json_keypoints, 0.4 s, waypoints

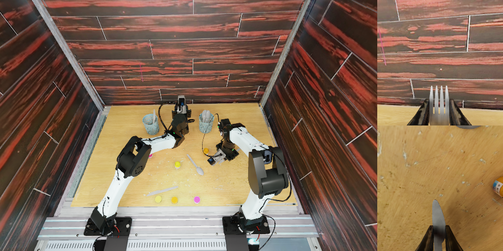R 301 -246 71, -1 -1 -100, 83 56 -1, 15. L 572 -12 225, 98 10 15, 11 -99 -4, 24. Camera -114 -63 881, 62 1 -78, -1 -100 -1
{"right": {"points": [302.0, -245.6, 191.4, 286.9, -256.1, 71.5, 315.8, -236.5, 71.3]}, "left": {"points": [453.6, -24.4, 207.2, 574.1, -34.1, 223.7, 569.3, 9.8, 225.6]}}

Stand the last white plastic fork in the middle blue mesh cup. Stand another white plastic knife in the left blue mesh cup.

{"right": {"points": [302.0, -245.6, 191.4, 288.8, -254.7, 71.6, 313.9, -237.8, 71.3]}, "left": {"points": [444.2, -18.3, 165.4, 564.3, -26.4, 183.1, 560.0, 13.2, 185.0]}}
